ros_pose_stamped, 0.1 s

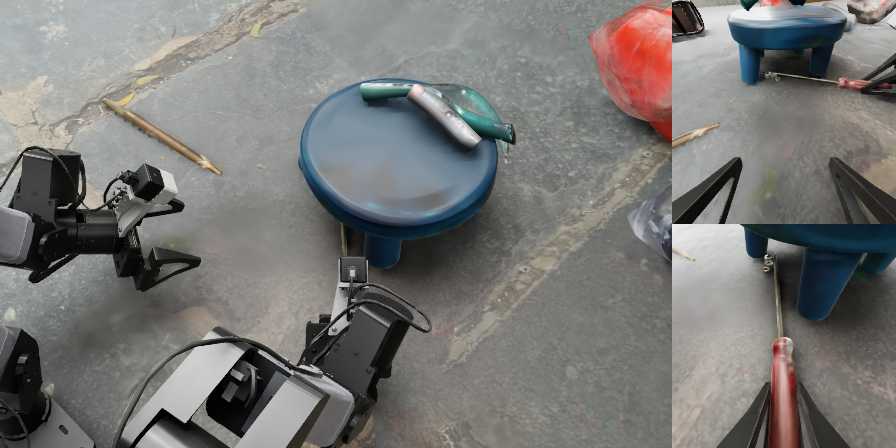R 348 -46 15, 58 50 -64, 64 -77 -2, 26. L 289 198 48, 78 -43 -46, -48 -88 0, 92. Camera 13 -320 856, 43 38 -82, 66 -75 0
right_pose: {position: {x: 0.3478, y: -0.0465, z: 0.0147}, orientation: {x: -0.853, y: -0.306, z: -0.394, w: 0.151}}
right_gripper: {position: 0.0261}
left_pose: {position: {x: 0.2886, y: 0.1985, z: 0.0476}, orientation: {x: 0.829, y: -0.211, z: 0.502, w: 0.130}}
left_gripper: {position: 0.0920}

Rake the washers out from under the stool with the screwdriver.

right_pose: {position: {x: 0.3345, y: -0.0386, z: 0.0081}, orientation: {x: -0.837, y: -0.360, z: -0.360, w: 0.199}}
right_gripper: {position: 0.0000}
left_pose: {position: {x: 0.2887, y: 0.1984, z: 0.0479}, orientation: {x: 0.828, y: -0.211, z: 0.503, w: 0.129}}
